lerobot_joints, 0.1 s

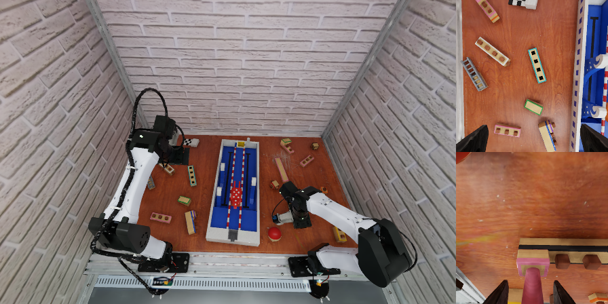R joints 22 75 41 -62 15 -68, 166 -271 56, 2 -27 -96, 100 9 -1, 42. L joints -8 85 100 -78 -3 -7, 329 270 285, 43 0 -90, -1 -100 0, 91. Camera -118 50 890, 63 1 -78, 2 -100 1
{"right_j1.pos": 22.1, "right_j2.pos": 74.8, "right_j3.pos": 40.7, "right_j4.pos": -61.6, "right_j5.pos": 14.8, "right_j6.pos": -67.8, "right_grip.pos": 46, "left_j1.pos": -7.8, "left_j2.pos": 85.5, "left_j3.pos": 99.7, "left_j4.pos": -78.3, "left_j5.pos": -3.1, "left_j6.pos": -6.8, "left_grip.pos": 100}

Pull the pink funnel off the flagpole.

{"right_j1.pos": 21.7, "right_j2.pos": 75.1, "right_j3.pos": 40.7, "right_j4.pos": -61.2, "right_j5.pos": 14.9, "right_j6.pos": -67.6, "right_grip.pos": 40, "left_j1.pos": -7.8, "left_j2.pos": 85.5, "left_j3.pos": 99.7, "left_j4.pos": -78.3, "left_j5.pos": -3.1, "left_j6.pos": -6.8, "left_grip.pos": 100}
